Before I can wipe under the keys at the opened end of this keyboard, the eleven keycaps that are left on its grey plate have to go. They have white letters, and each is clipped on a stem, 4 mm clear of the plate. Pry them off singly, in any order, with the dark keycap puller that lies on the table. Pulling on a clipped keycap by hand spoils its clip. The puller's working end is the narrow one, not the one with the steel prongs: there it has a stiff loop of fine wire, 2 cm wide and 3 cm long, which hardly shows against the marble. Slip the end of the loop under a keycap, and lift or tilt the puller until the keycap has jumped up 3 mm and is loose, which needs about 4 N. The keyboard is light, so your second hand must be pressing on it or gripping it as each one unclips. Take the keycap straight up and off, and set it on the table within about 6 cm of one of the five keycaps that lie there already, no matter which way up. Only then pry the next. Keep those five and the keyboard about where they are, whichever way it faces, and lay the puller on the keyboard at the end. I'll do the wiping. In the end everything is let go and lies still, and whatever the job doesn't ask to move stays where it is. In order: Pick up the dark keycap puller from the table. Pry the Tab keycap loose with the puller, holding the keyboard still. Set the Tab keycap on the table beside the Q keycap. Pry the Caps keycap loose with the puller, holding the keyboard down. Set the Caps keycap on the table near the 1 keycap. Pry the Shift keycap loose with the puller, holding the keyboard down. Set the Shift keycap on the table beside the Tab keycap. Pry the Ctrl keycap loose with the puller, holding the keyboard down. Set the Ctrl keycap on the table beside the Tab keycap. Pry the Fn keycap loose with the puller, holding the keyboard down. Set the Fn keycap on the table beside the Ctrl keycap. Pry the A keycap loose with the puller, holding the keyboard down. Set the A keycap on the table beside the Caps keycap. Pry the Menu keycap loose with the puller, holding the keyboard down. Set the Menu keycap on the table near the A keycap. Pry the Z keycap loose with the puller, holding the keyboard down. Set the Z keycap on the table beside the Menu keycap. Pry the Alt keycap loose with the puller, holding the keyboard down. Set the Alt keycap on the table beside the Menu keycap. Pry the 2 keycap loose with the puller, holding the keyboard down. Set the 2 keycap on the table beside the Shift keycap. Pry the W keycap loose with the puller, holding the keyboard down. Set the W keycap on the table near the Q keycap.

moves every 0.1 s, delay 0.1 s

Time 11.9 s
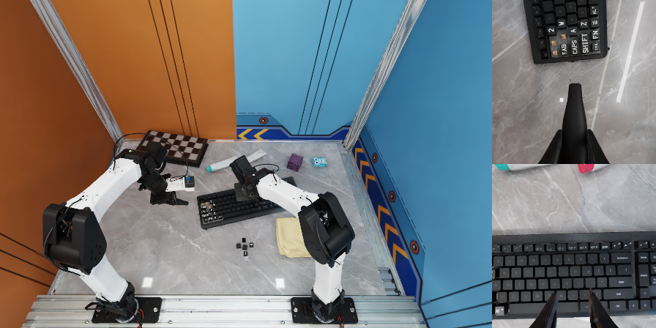C550 R496698378491590543597499523032 L436688364523597503517499401023

R484514487489498497500 L497514512499491511490
R488514488492500498500 L498516510500493508490
R489513491494500498500 L499518509501495507490
R489511494496500498500 L500518510502497505490
